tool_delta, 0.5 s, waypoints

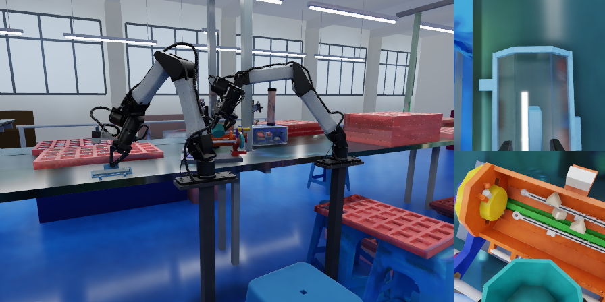R -38 135 1286, -41 90 17, 83 28 49, 56. L -431 242 1042, -41 86 -30, -43 11 90, 25. Camera 288, 0 18 98, 100 0 0

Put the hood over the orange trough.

R515493479504511500494 L500500500500500500499
